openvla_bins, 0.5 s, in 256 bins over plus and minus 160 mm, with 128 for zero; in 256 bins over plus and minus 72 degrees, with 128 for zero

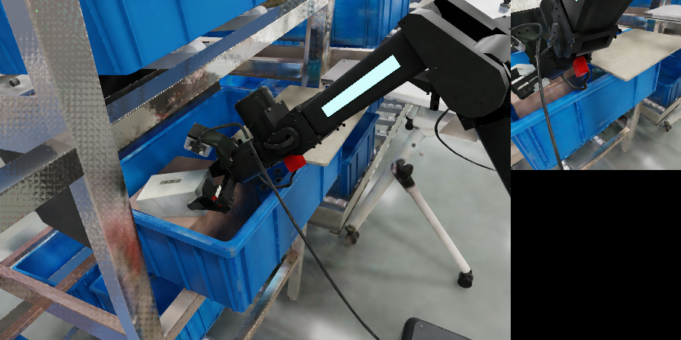R 277 -199 804, -92 -11 38, -13 -82 -56, 12. L -97 36 730, -77 45 46, -17 56 -81, 86. Camera 610, 0 -78 -62

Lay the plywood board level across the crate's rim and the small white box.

128 128 128 128 128 128 0 167 109 103 124 129 149 237
